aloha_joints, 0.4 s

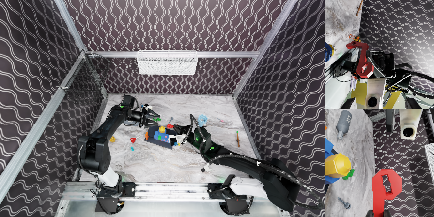R joints 44 73 34 26 0 -70, 288 -21 215, 69 68 -23, 39 -9 91, 9. L joints -9 95 75 -45 79 -42, 304 85 263, -9 -98 -19, 27 -21 94, 51. Camera -104 45 890, 62 1 -79, 1 -100 0
[-0.162, 1.661, 1.304, -0.788, 1.384, -0.725, 0.54, 0.775, 1.272, 0.586, 0.449, 0.009, -1.218, 0.10]

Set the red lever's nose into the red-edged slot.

[-0.169, 1.618, 1.213, -0.565, 1.448, -0.920, 0.53, 0.761, 1.290, 0.630, 0.546, -0.032, -1.263, 0.00]
